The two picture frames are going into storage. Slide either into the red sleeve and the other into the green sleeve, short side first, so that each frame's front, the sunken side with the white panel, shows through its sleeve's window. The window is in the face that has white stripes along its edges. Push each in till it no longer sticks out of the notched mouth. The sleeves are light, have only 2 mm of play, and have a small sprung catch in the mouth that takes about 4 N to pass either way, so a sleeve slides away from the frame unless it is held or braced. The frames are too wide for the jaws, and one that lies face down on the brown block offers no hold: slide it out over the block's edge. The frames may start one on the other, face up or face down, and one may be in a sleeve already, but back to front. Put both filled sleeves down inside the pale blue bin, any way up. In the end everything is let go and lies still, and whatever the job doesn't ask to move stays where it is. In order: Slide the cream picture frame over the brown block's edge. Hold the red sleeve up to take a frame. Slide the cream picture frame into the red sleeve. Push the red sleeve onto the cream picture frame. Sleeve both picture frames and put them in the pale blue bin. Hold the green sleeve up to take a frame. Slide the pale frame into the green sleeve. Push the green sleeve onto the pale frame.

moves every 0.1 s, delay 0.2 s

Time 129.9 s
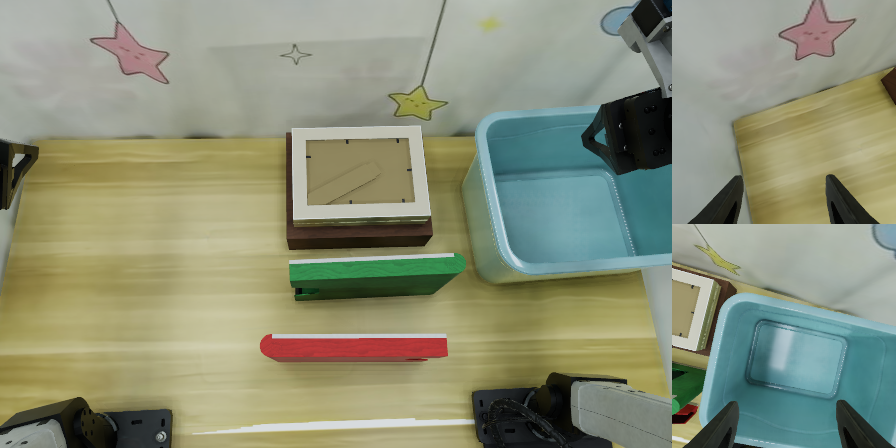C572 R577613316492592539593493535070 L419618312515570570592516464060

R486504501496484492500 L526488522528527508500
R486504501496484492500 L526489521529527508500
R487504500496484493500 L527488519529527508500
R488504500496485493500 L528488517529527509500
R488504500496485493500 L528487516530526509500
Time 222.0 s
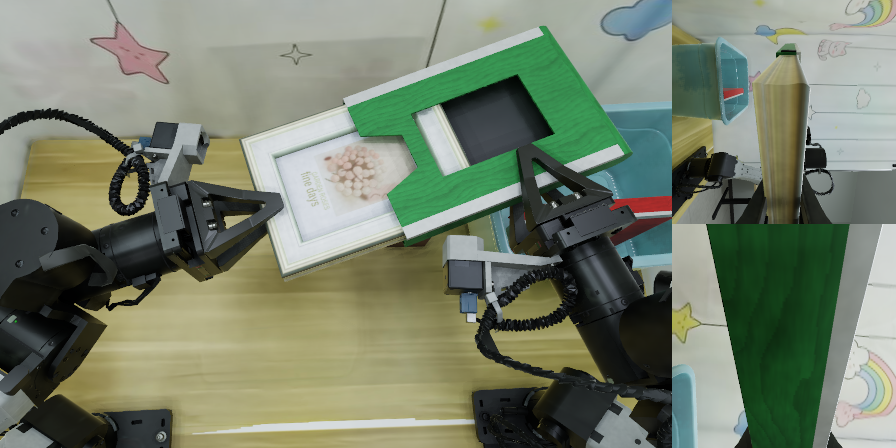C572 R542598298465505593490400501026 L493603289595496532495400501020

R485498495502503499490 L516496506
R484498494502502499490 L516495506
R484498493 L516495507
R485498494 L515496507
R490497496 L511496505
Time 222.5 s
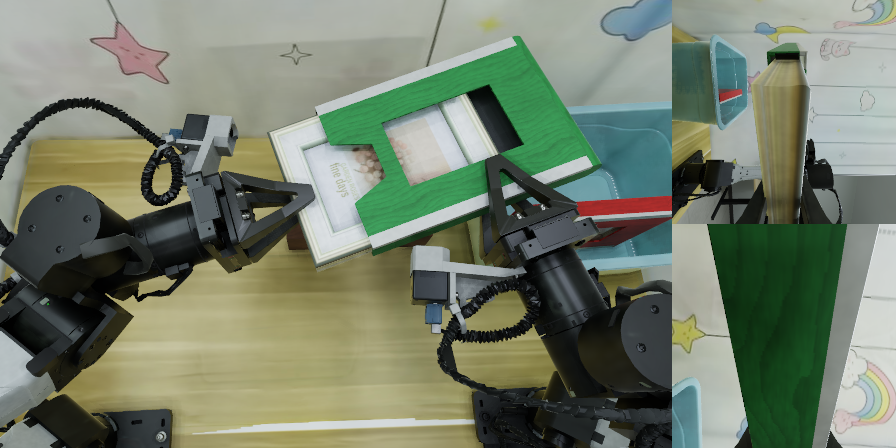C572 R536598296465505594490401501026 L499602291595496531495400501020

R491497496 L508497505
R493497496502502499490 L507496504
R493496496502503499490 L508496504
R493497496502503499490 L508497505
R493497496501503499490 L508497505
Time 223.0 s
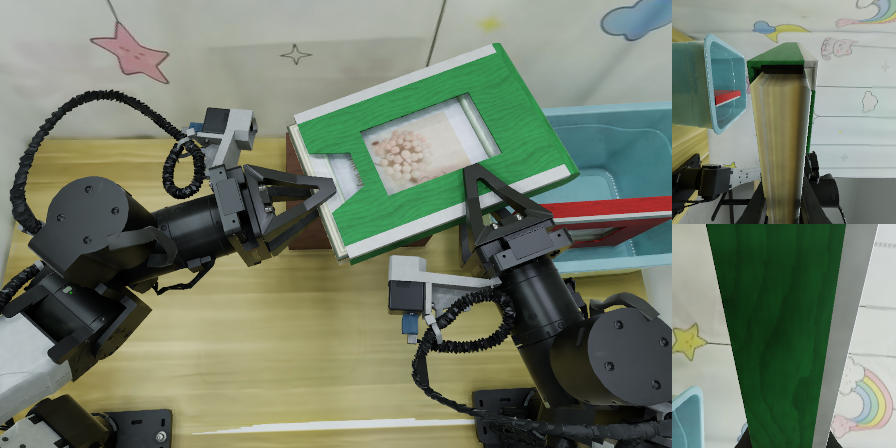C572 R531599294465504594490401501026 L504602292595496531495400500020

R494497497501503499490 L508497505
R497496498501503499490 L505497504
R498496499 L503497504
R497497500 L503498503
R497497500 L503498503
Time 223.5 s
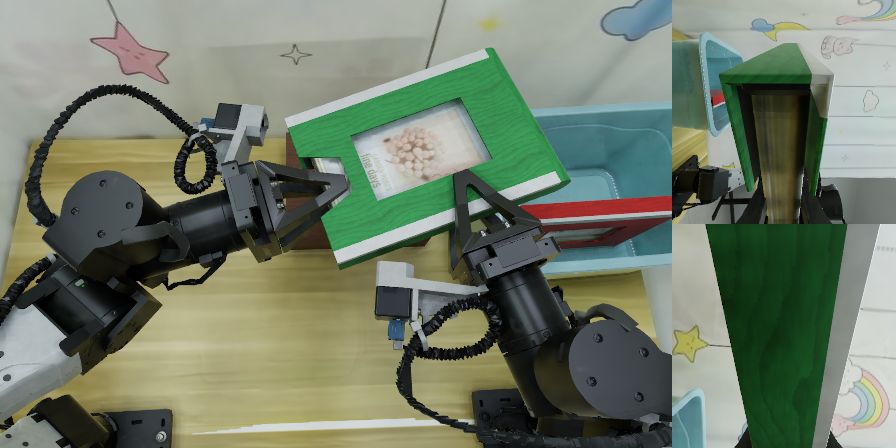C572 R530599293467504594490401501026 L505602293595496530495400500019

R497497500 L502499503
R497497500 L502499503
R497497500 L502499503
R497497500 L502499503
R497497500 L502499503
R497497500 L502499503501498499526
R497497500 L502499503501498499526
R497497500 L502499503500497499521
R499493499 L501506504497498501500
R499493499 L501506504497498500500
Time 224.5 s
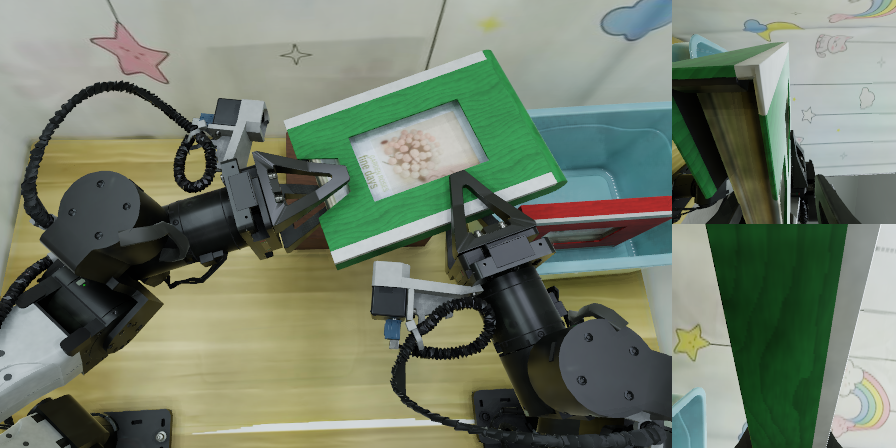C572 R529600294467505594488401501026 L506600293595493530494400496044

R499493499 L501506503497498501500
R497500498499495498490 L494506500497498501535
R496506497497490494490 L486507497497499501535
R509502503494492496490 L479510494496499501519
R522497508491495498490 L472513492495499502500
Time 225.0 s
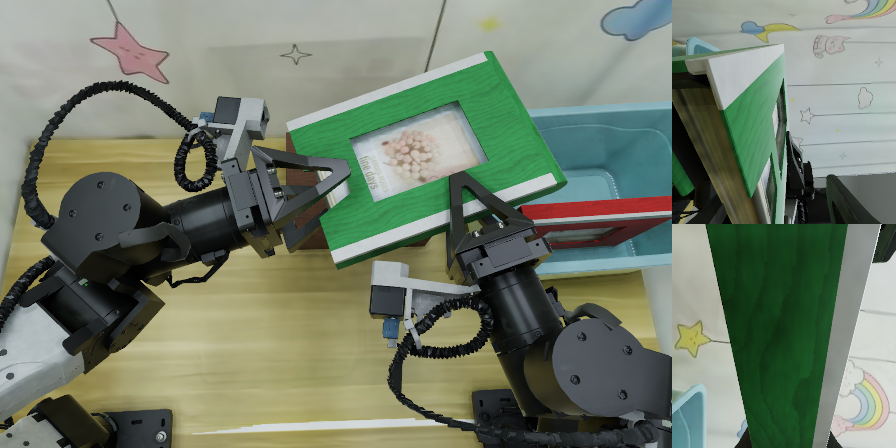C572 R529601294468508594483401502026 L506599293595491531493400495079

R529499510490498497490 L472515491495499502500
R543499512487505496490 L471517494494497503500
R553500514484510494490 L472521496492497503500
R546502510487511493490 L477523498491497504500
R544492507487511498490 L485530500489498505500
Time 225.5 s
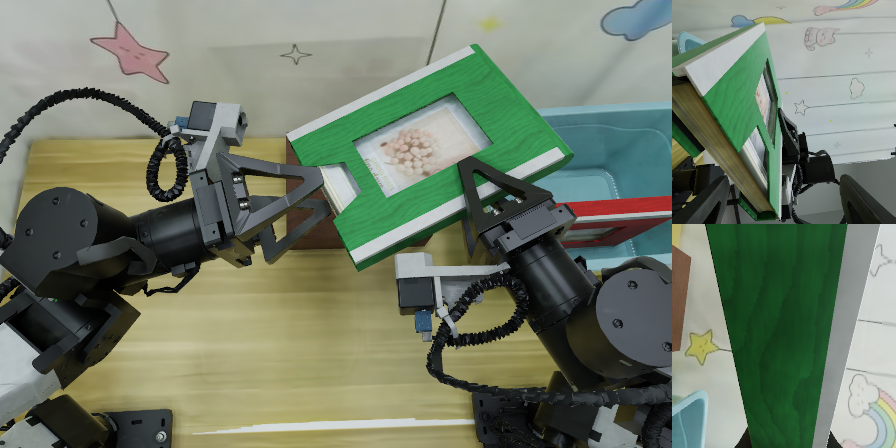C572 R535601298461523589479404515026 L498594289595487529489401489080

R542481505488510502490 L493538503486499507500
R537474506492510506490 L494541505485499507500
R541472506492512506490 L494540506485498507500
R541475503490511504490 L494540506485498507500
R533477503493510504490 L496535505486499506500
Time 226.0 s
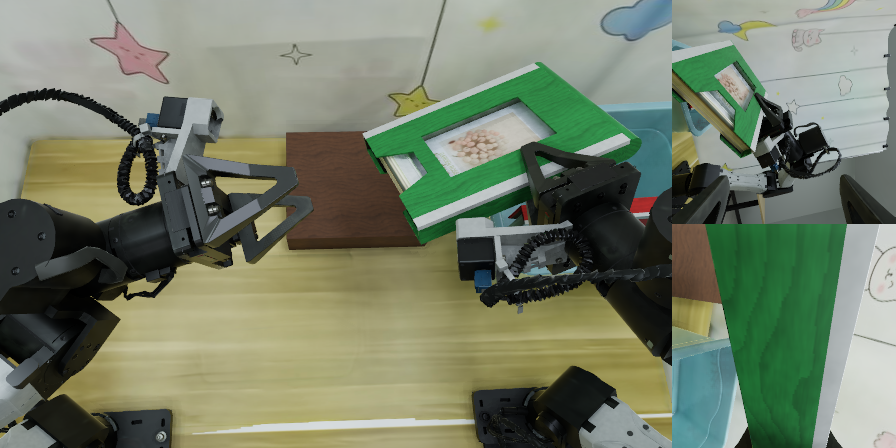C572 R550602301473545585473412538026 L496593288595485529488402487080

R536477504493510501490 L498526502489499505500
R537482502490509499490 L499518501492500504500
R535482502494509499490 L499512500494500503500
R538480502495509498490 L500508501496500502500
R538484500492507497490 L500505501
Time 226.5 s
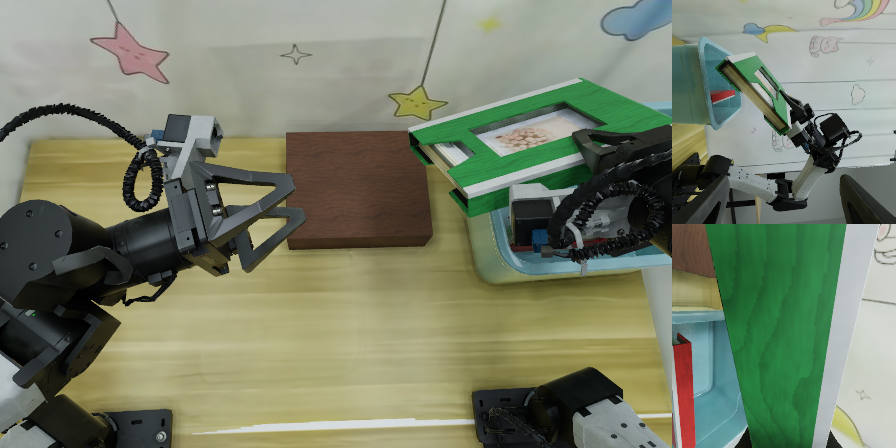C572 R565599305485563576480423561026 L495601289595493531493400497080

R534485501494507498490 L500503500
R537488503493508496490
R537495501490507496490
R533491500492507496490
R537497504491508495490
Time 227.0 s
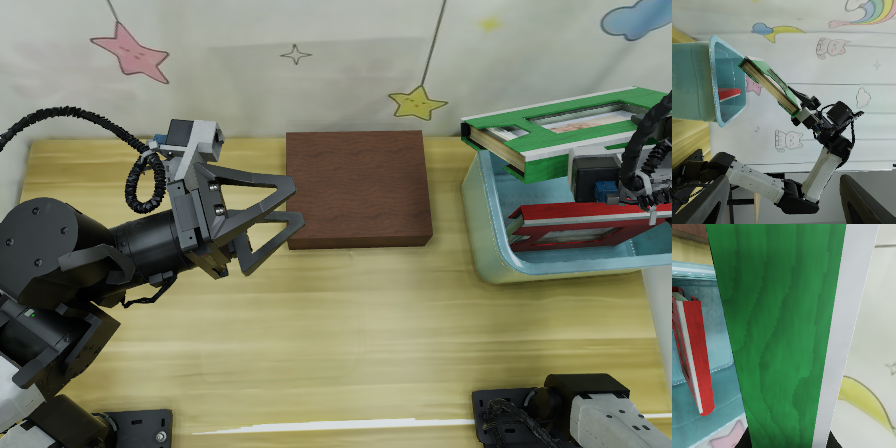C572 R578598307491576564486435575026 L495602289595494531494400500080

R537504503488507496490
R532503501490507496490
R532511503489507496490
R529517503487506496490
R525512501490506496490
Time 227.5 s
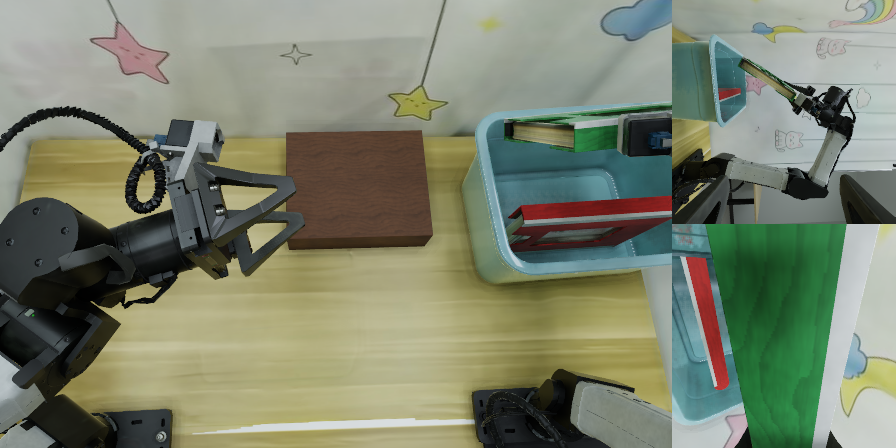C572 R587602311495585552489448585026 L495602289595494531494400500080

R524517505489506495490
R521522505487506494490
R521521504488506494490
R521526505487506493490
R520529505487505493490
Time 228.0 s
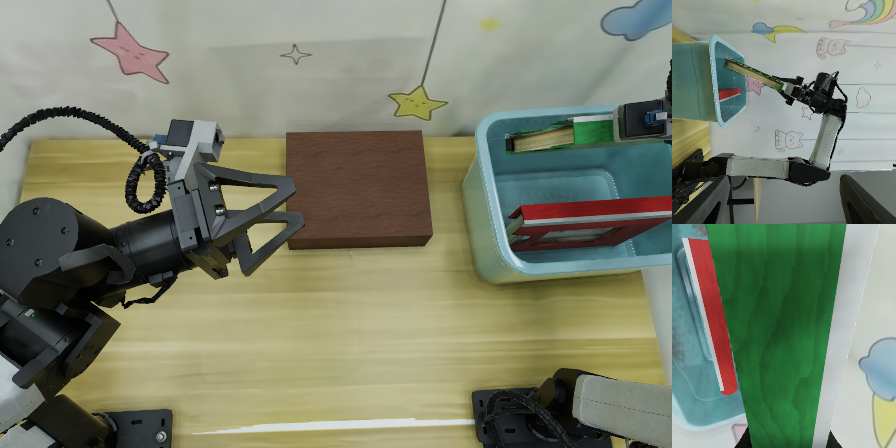C572 R593613317495594534492466594026 L495602289595494531494400500080

R519533506486505493490
R516539507486504493490
R515542508487504493490
R514543507488504493490
R514530504491505493490
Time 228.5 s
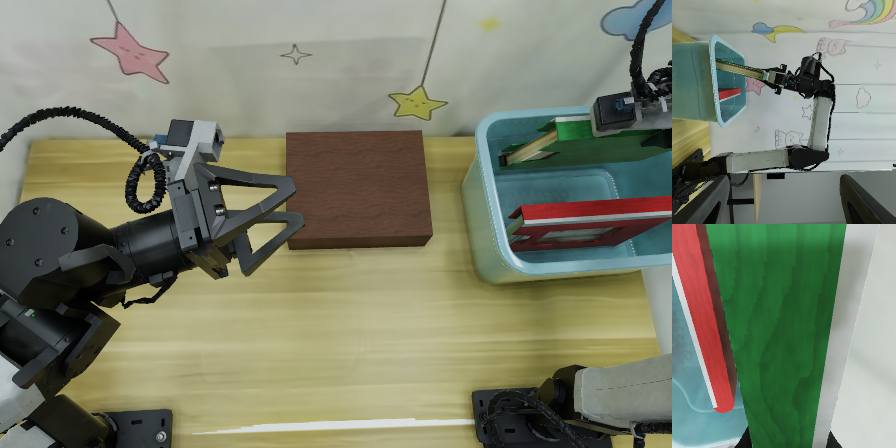C572 R594628322495598517490482598026 L495602289595494531494400500080

R513529500493505493490
R512528495494505494490
R512529492493504494490
R512525492493504494490
R512521492494504494490
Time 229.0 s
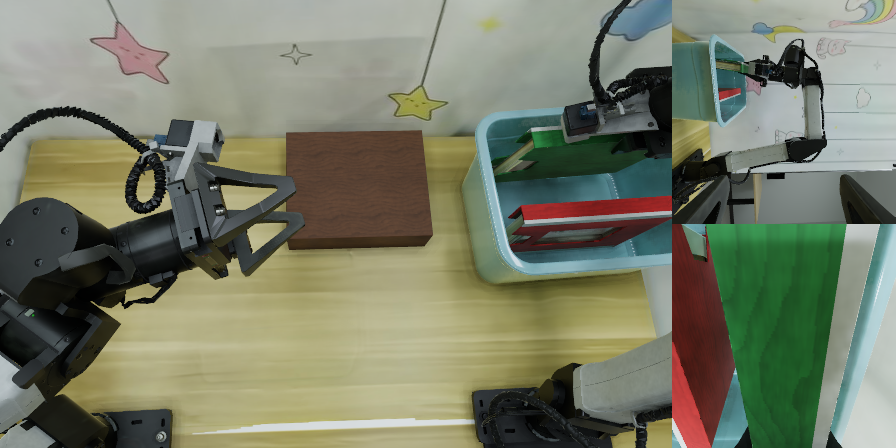C572 R594639325495599511490489599026 L495602289595494531494400500080

R512518491495505494490
R512515489495505494490
R512513487494505494490
R512512486494504494490
R511512485494504494490
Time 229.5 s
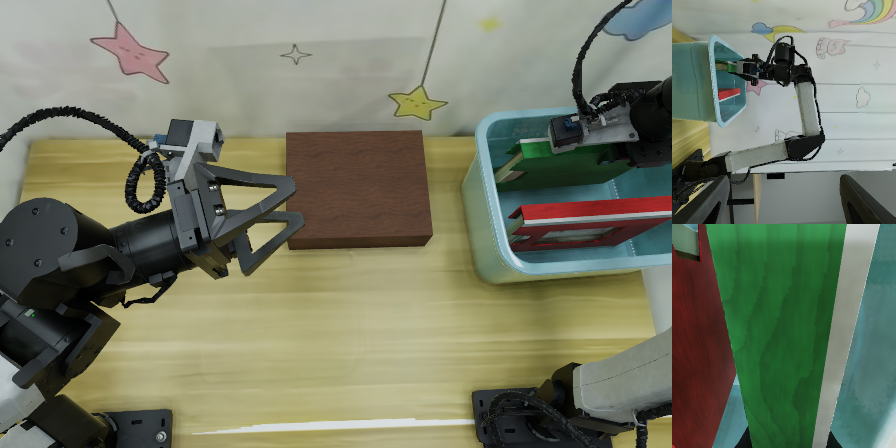C572 R594646325495600509489491599026 L495602289595494531494400499080

R511512484494504495490
R511511485494504495490
R512507486495504494490
R512504487495504494490
R512503487495504494490
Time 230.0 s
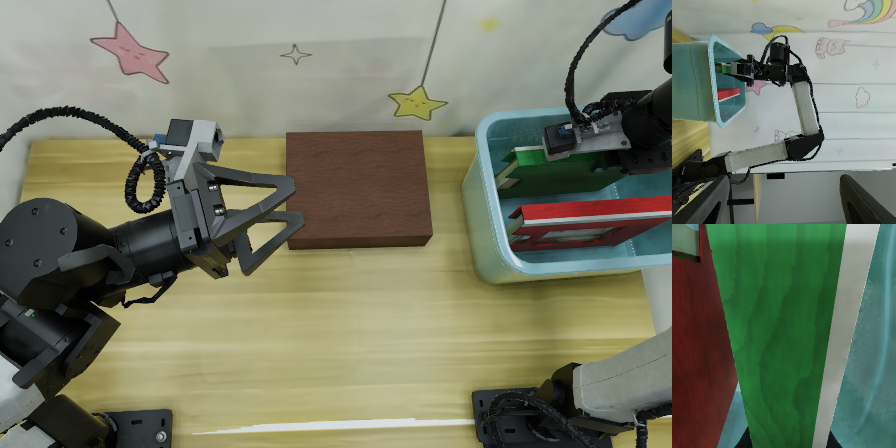C572 R594649324495600507489493599026 L495602289595494531494400499080

R512502487495504494490
R512502487495504494490
R512502487495504494490
R510502487495504495490
R508501489496504497490
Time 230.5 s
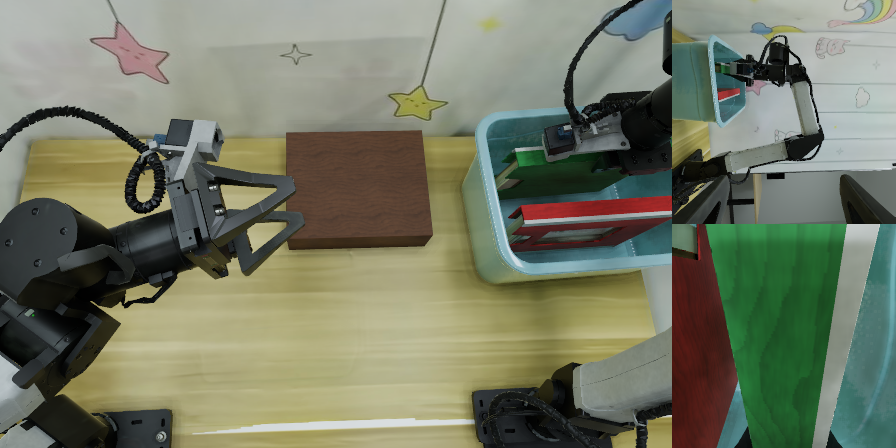C572 R595649324497600506490494599026 L495602289595494531494400499080

R505499491497503498490
R502498493
R501498494
R500498495
R500498497
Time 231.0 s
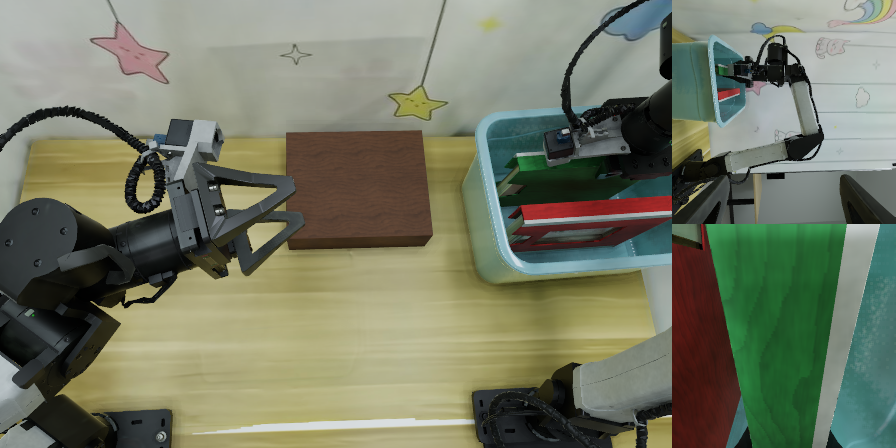C572 R596650322500600503492497600026 L495602289595494531494400499080

R500498499
R500497500
R500497500
R500497500
R500497501
R500497501
R500498501
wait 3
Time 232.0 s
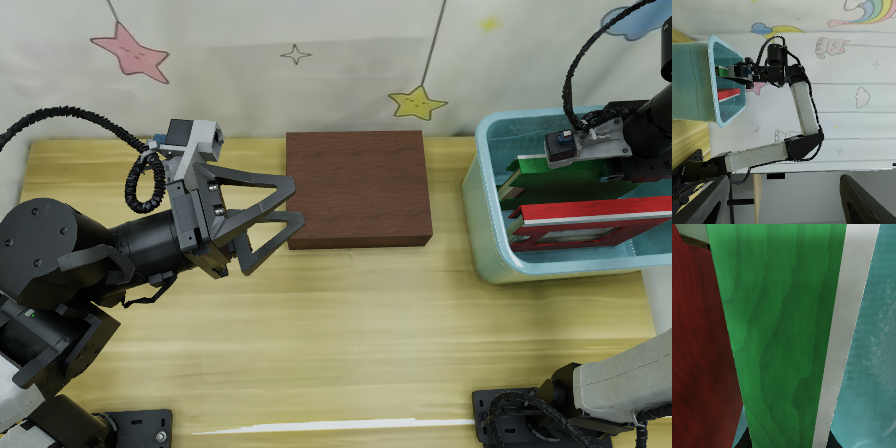C572 R596650321500600502493498600026 L495602289595494531494400499080

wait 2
R500503502499499500490
R501508503498499501490
R501509504
R501511505497499501490
R501511505497499500490
R500511505497499501490
R500511505497499501523
R500511505497499501523
R500511505497499500520
R500511505497499500500
R500510504
R500506504
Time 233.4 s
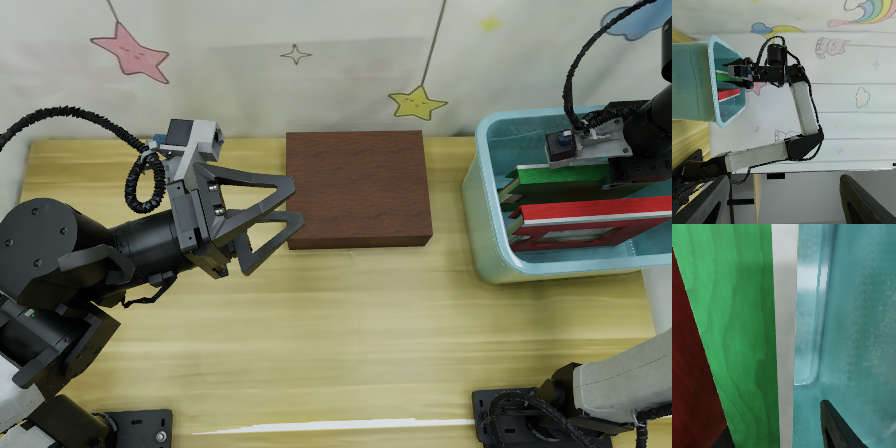C572 R596651321500600501493499600047 L495602289595494531494400499080

R501496503502500500500
R501487503505500499500
R500473502510500498500
R500460501515499497500
R500446501520499496500
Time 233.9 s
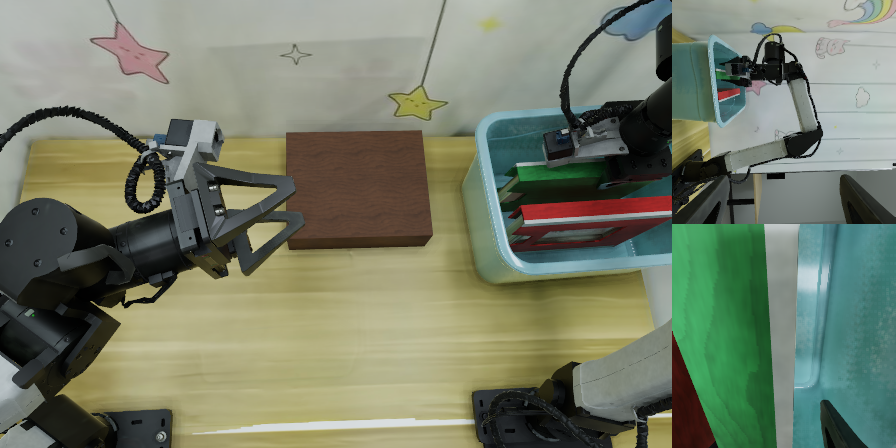C572 R596651322500600501493499600047 L495602289595494531494400499080

R500437501523499495500
R500443501521499496500
R500453500518500497500
R500471499511500498500
R499483499506500499500
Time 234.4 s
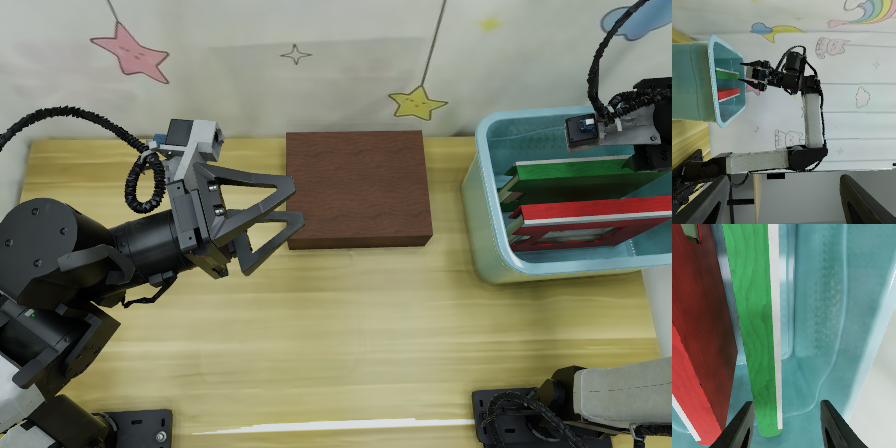C572 R597633323505597523492477597048 L495602289595494531494400499080

R499489499504500499500
R499491499504500499500
R499492498503500499500
R500492498503500499500
R500492498503500500500
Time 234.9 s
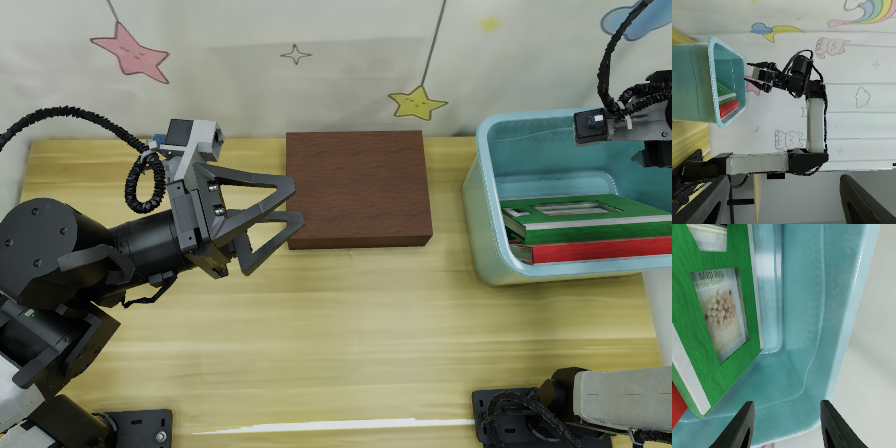C572 R597631323505596526492474596048 L495602289595494531494400499080

R500493499503500500500
R499496499
hold
hold
R500502501
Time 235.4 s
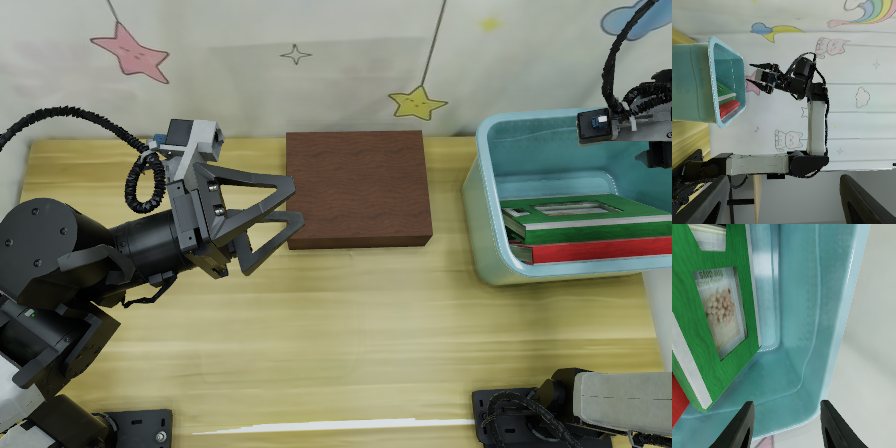C572 R597628322506596529492472596048 L495602289595494531494400499080

R500502501
R500502501
R500502500
R499502500
R499502500
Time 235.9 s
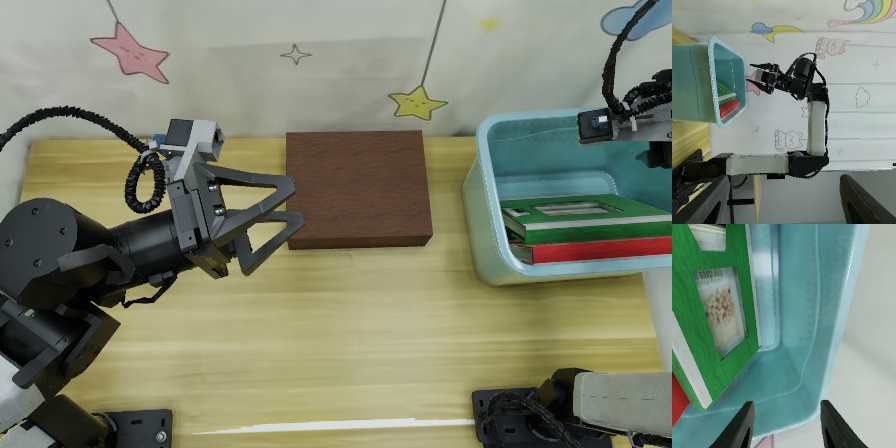C572 R597628322506596529492472596048 L495602289595494531494400499080

R500502500
R500502500
R500502500
R499502500
R499502500
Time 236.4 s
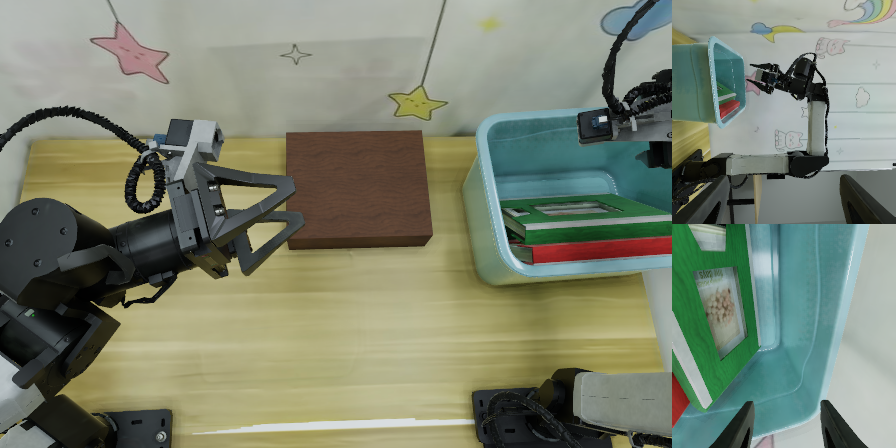C572 R597628322506596529492472596048 L495602289595494531494400499080

R500502500
hold
hold
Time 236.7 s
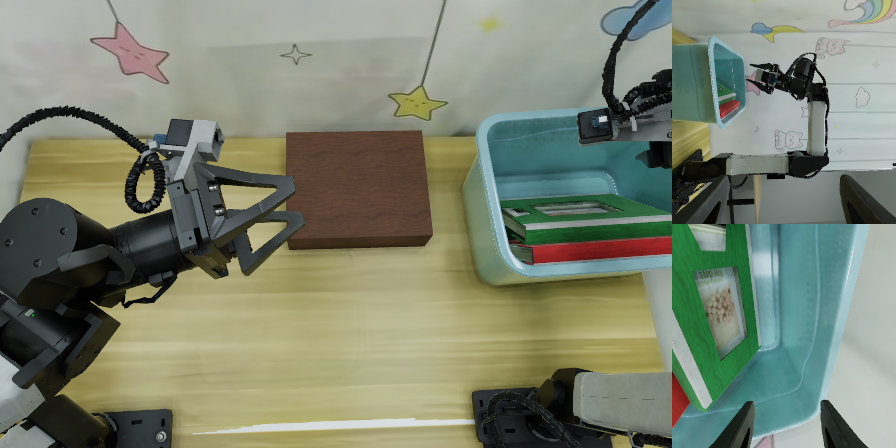C572 R597628322506596529492472596048 L495602289595494531494400499080

done
